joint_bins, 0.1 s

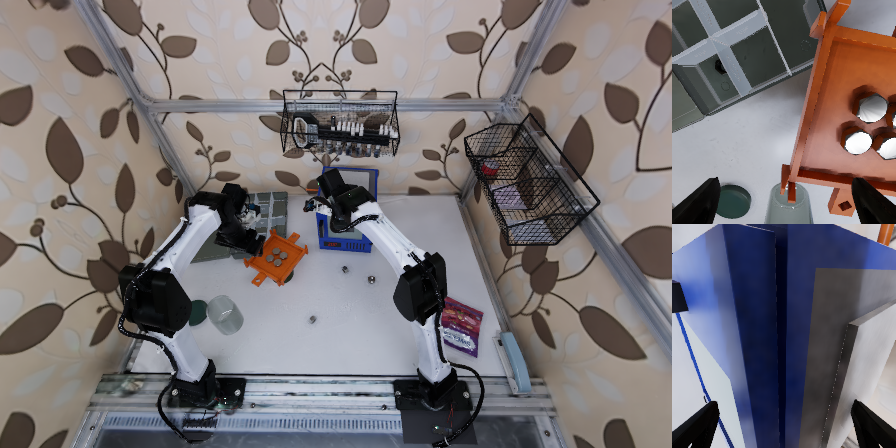R joints 33 121 121 -55 26 -59, 481 -76 220, 67 -7 -74, 73 -7 68, 94. L joints -11 105 98 -76 1 8, 366 234 159, 14 -4 -99, -32 -95 0, 94. Camera -127 -61 895, 63 2 -78, 1 -100 -2

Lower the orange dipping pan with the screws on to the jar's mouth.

128 128 128 128 128 128 255 127 130 130 128 128 132 255
